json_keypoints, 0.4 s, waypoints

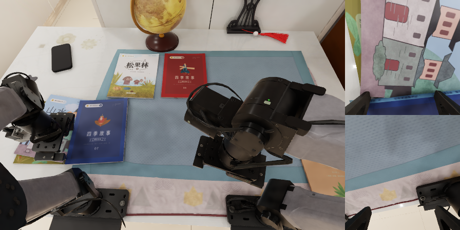R 78 -107 106, 0 0 -100, -28 -96 0, 92. L 157 345 23, 7 10 -99, 100 5 7, 91. Camera -45 -5 545, 51 5 -86, 5 -100 -2
{"right": {"points": [77.9, -107.1, 225.6, 93.9, -53.8, 105.6, 62.1, -160.9, 105.7]}, "left": {"points": [149.1, 333.1, 142.3, 212.9, 347.7, 27.4, 101.9, 342.0, 19.0]}}

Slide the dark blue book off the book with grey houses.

{"right": {"points": [77.7, -107.0, 225.7, 94.0, -53.6, 105.6, 62.1, -161.0, 105.7]}, "left": {"points": [144.6, 308.4, 137.0, 201.8, 313.3, 17.7, 90.1, 305.2, 16.3]}}
